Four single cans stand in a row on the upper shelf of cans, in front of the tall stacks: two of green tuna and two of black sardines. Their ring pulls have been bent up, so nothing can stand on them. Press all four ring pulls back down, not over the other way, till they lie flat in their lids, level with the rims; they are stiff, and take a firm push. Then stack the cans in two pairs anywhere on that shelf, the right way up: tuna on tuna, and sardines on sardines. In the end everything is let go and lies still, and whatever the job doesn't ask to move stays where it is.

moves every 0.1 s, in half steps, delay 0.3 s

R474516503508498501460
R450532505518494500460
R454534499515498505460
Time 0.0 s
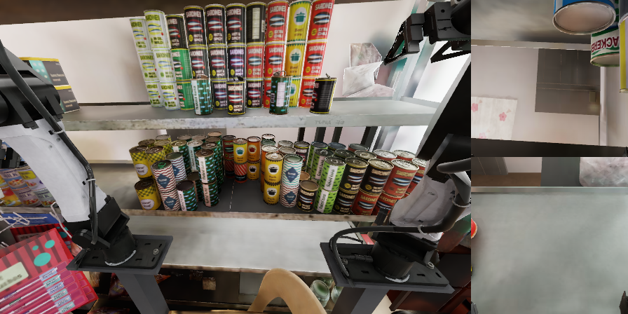C528 R598498353505554584600499495092 L366548352511558581401503512092

R459526492511506507460
R466522500511506507460
R472528503507510507479
R482522500505516508500
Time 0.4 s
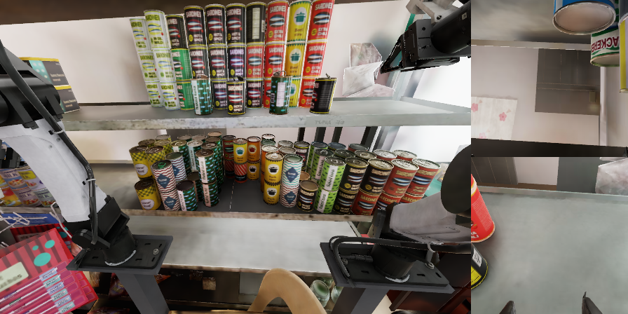C528 R589502354498545589600496504022 L366548352511558581401503512092

R492514501507522505500
R500510504507526505500
R501506506508526503500
R499500508512526503500
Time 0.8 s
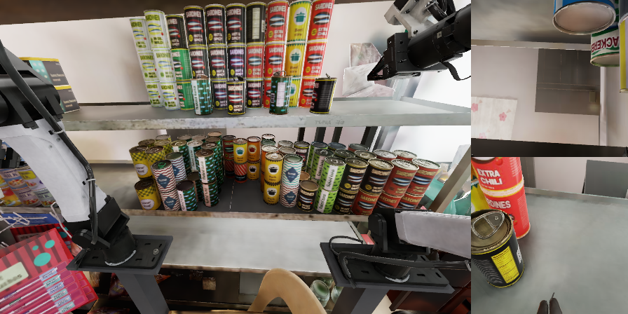C528 R578506354488542590599498514000 L366548352511558581401503512092

R485496510514524503500
R475492511515524505500
R463488514515524505500
R456490519512524503500
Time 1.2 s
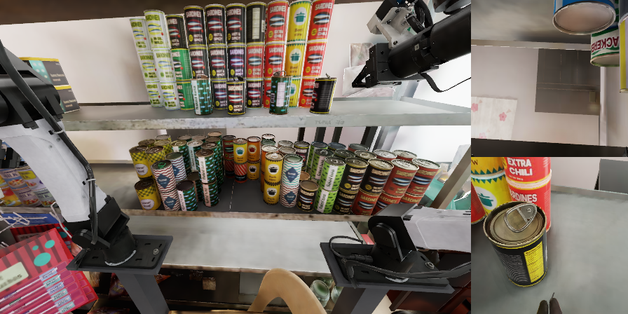C528 R570509354485540590598498517000 L366548352511558581401503512092

R448486518512520503500
R471482513511518505500
R469474507511512507500
R456464505511508511500
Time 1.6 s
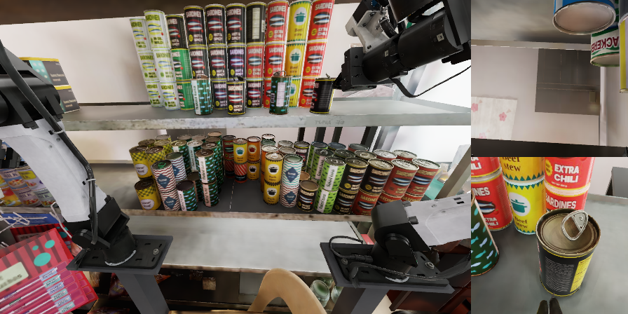C528 R558510356486538592599497517000 L366548352511558581401503512092

R436460503511502509500
R450464505509504509500
R450462503509502511500
R442456502509500513500
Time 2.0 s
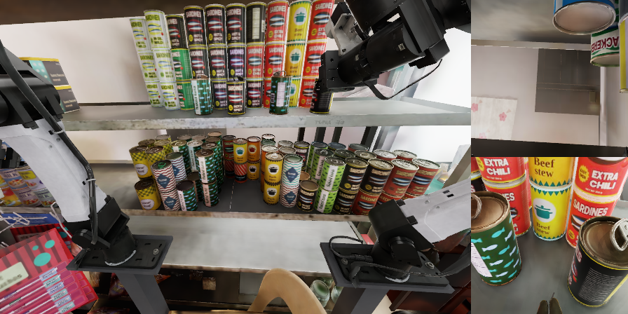C528 R549509356486536592599495517000 L366548352511558581401503512092

R430452501509498513500
R448460501507500509500
R446464502509500509500
R440458500509498511500
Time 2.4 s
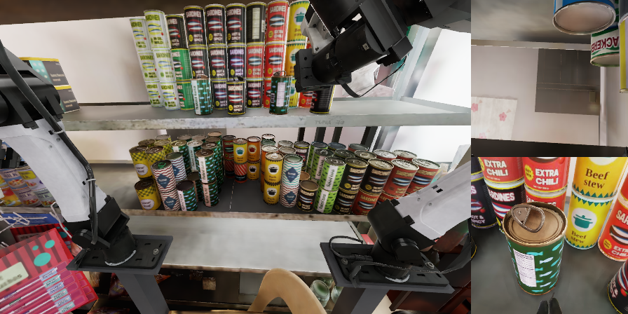C528 R537507356483535592598496520000 L366548352511558581401503512092

R426458500509494511500
R446466500509496507500
R446468500510494503500
R436464503511492505500
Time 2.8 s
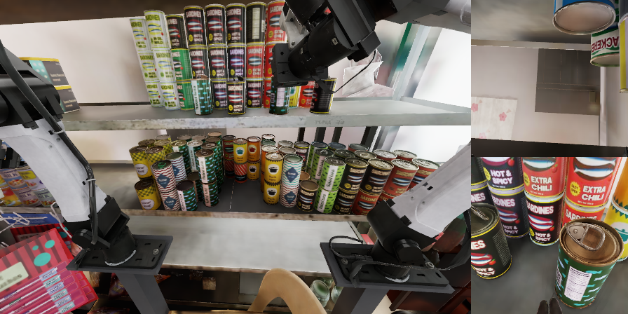C528 R525505356479533592597498523000 L366548352511558581401503512092

R422464502512490503500
R442474502510494499500
R440476502508490497500
R432470507510488503500
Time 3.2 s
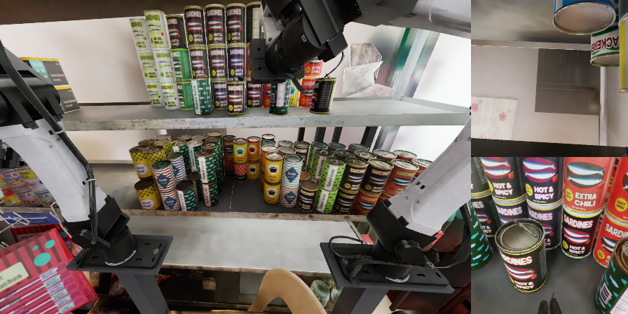C528 R514503357473529592596501528000 L366548352511558581401503512092

R422470508510486503500
R438480506508488497500
R447482510506488497500
R453478511506488501500
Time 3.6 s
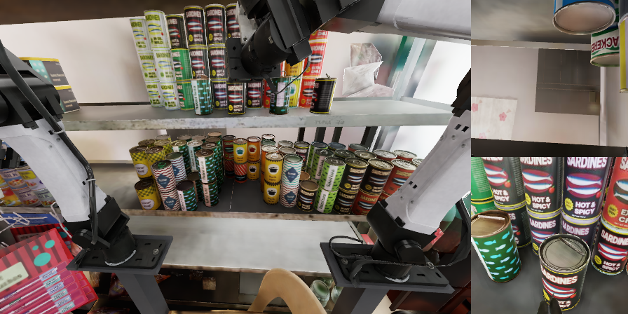C528 R502501358468524592594501533000 L366548352511558581401503512092

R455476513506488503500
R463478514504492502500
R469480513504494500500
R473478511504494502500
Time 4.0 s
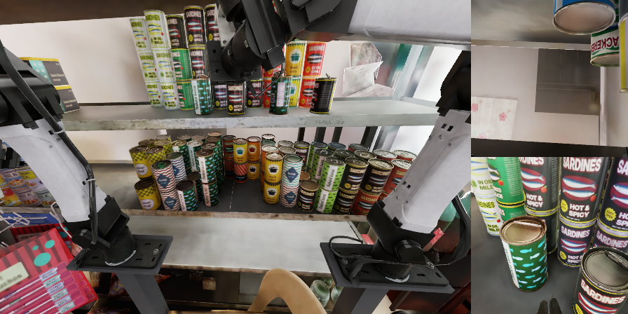C528 R494502359462523590592499539000 L366548352511558581401503512092

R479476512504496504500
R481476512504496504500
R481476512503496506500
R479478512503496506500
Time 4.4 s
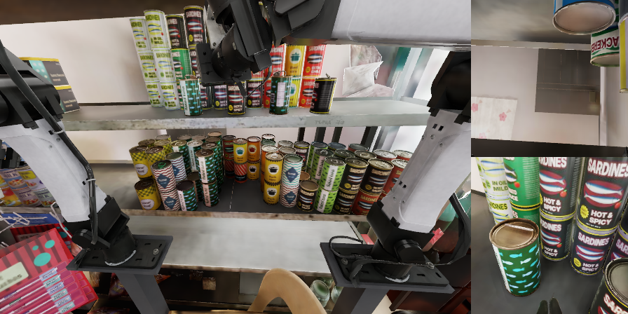C528 R489502360459523589591497542000 L366548352511558581401503512092

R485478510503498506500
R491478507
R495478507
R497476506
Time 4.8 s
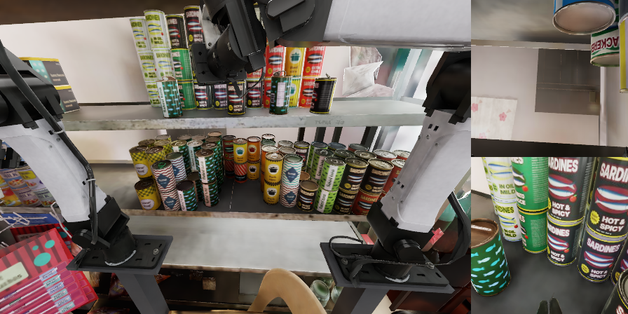C528 R487502361458522588590497544000 L366548352511558581401503512092

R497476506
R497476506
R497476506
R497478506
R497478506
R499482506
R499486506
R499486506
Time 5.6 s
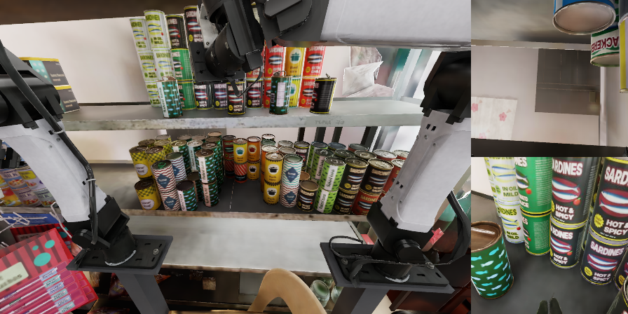C528 R486501361457522588590498544000 L366548352511558581401503512092

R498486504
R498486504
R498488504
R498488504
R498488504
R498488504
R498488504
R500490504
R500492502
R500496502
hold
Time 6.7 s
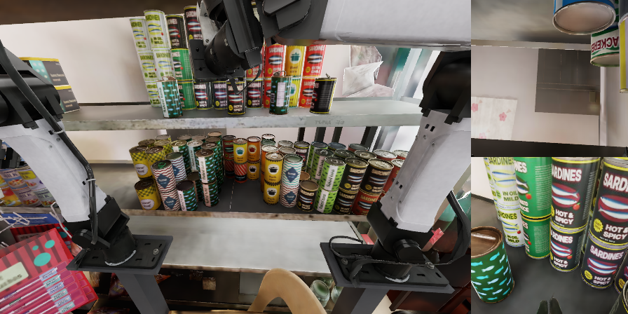C528 R486500361457521588590498544000 L366548352511558581401503512092

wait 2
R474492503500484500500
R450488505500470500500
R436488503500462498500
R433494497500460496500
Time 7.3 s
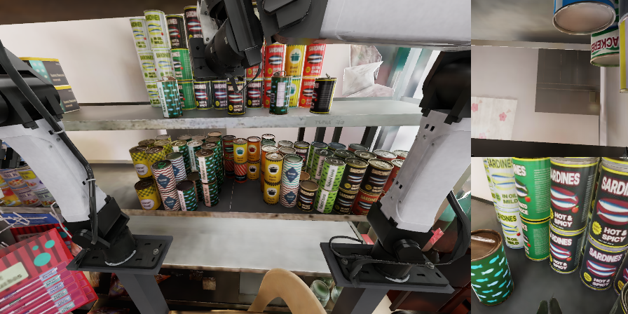C528 R486499362456520588589499545000 L366548352511558581401503512092

R439496492500462496500
R459498492500472498500
R467496491500476498500
R471494493500478500500
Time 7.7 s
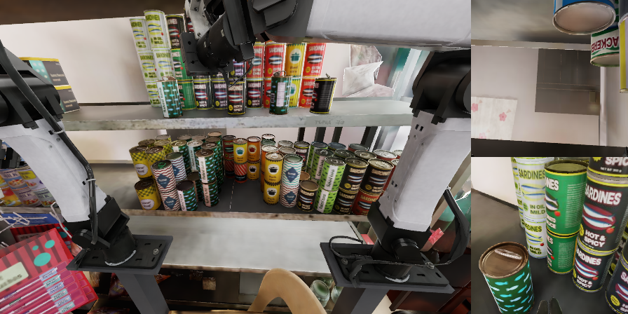C528 R477497364442521579581499559000 L366548352511558581401503512092

R471494495500480500500
R473498495500482498500
R473498495500484500500
R475498495500484500500
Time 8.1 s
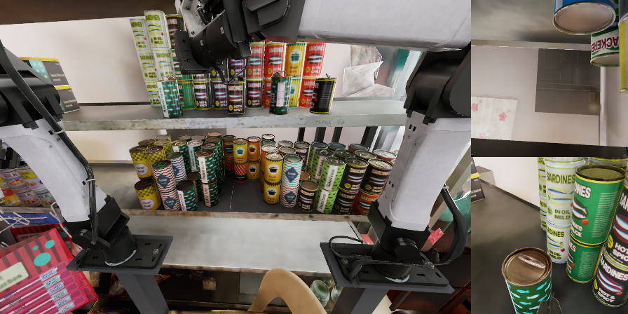C528 R473496364435521573574499567000 L366548352511558581401503512092

R477498496500486498500
R481498496500488500500
R489500495500492500500
R494504497
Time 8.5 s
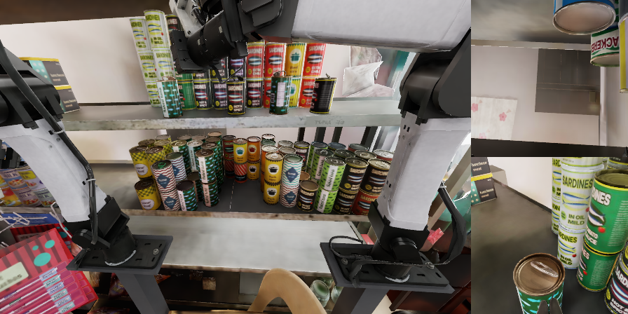C528 R469495364430520568570499572000 L366548352511558581401503512092

R496504498
R498504498
R498504498
R498504498
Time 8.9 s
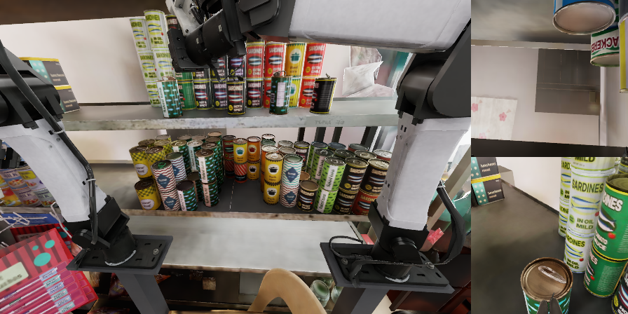C528 R468495364428520566567499574000 L366548352511558581401503512092

hold
R498504498
hold
R498504498
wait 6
R487488507
R474474517
R463474528
R460482536
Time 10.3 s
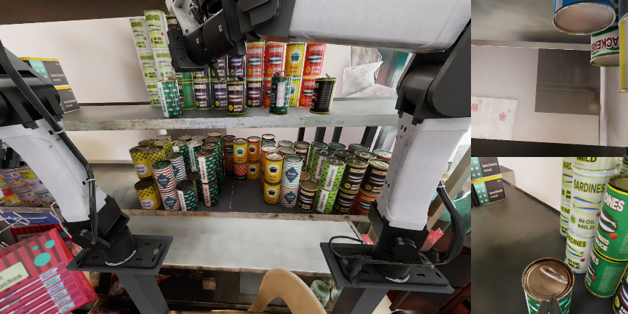C528 R467495364427520566567499574000 L366548352511558581401503512092

R460492540
R458500541
R475506527498500496500
R489508511495498494500
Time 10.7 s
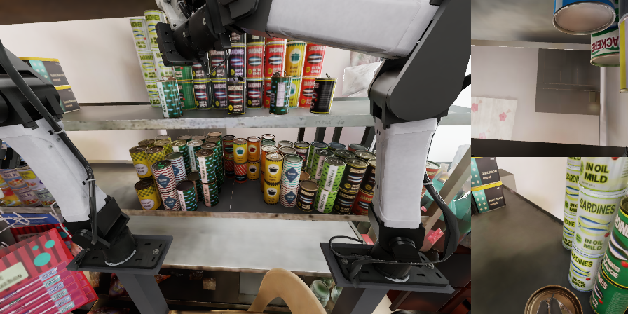C528 R460492369428520566567499574000 L366548352511558581401503512092

R500512502493498493500
R504514500489500491500
R496540502487500487500
R486564505486500485500
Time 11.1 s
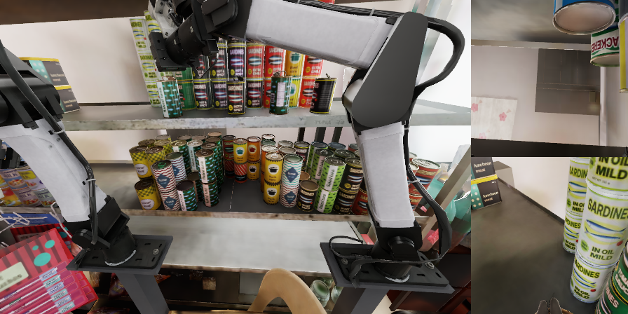C528 R456495372428525565567498574000 L366548352511558581401503512092

R479606506483500476500
R477644506478500464500
R473698507471498451500
R468750505466498439500
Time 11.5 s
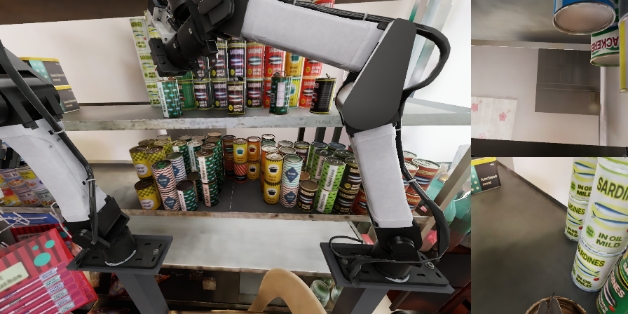C528 R456499372429531564566497575000 L366548352511558581401503512092

R468782501463496432500
R472804499460496426500
R476816497458494422500
R477836494455494418500
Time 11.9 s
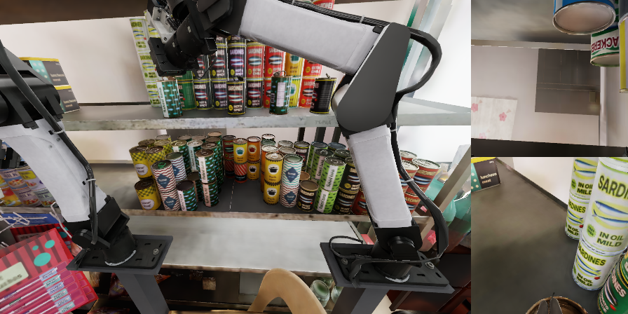C528 R455499372430533563566497575000 L366548352511558581401503512092

R475830495453494416500
R473824495451494415500
R474822497453494416500
R474820499457496420500
